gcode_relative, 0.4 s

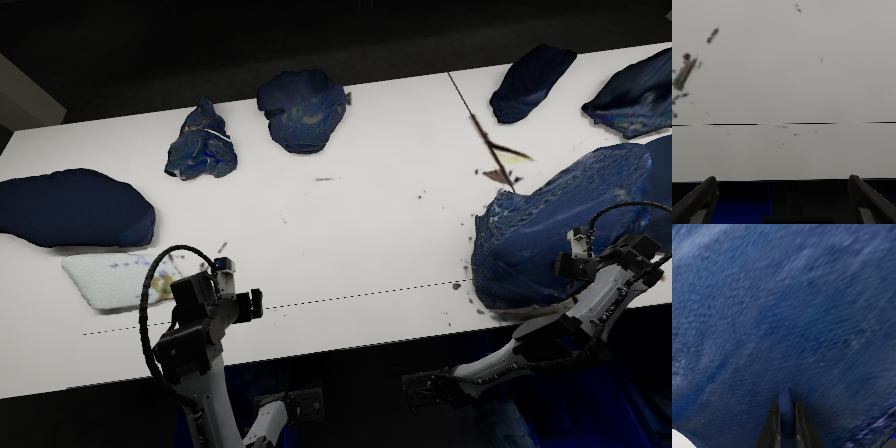R 278 -627 169, 35 -11 -93, -38 -92 -3, 12. L 281 271 310, 46 -1 -89, 0 -100 1, 93. Camera 119 14 967, 45 -1 -89, -13 -99 -6

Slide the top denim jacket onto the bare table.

T1 G91 G1 X0.4 Y-0.9 Z0.5 A-0.4 B-0.4 C0.1 S0.0
